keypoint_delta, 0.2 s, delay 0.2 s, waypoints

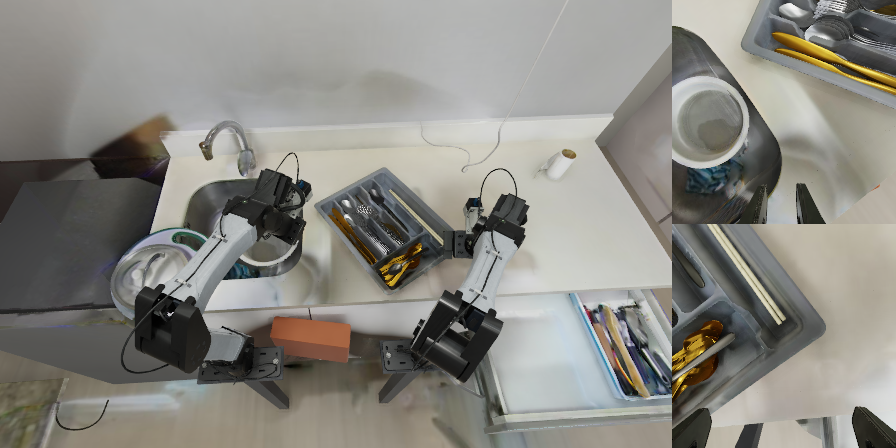R 327 789 440, 1 91 41, 100 1 -4, 91. L -106 756 481, 27 87 41, 84 0 -54, 20. Camera 1122, 0 84 55, 100 0 0

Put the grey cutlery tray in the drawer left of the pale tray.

R452497545486500491495500511 L500500500503500499496500504
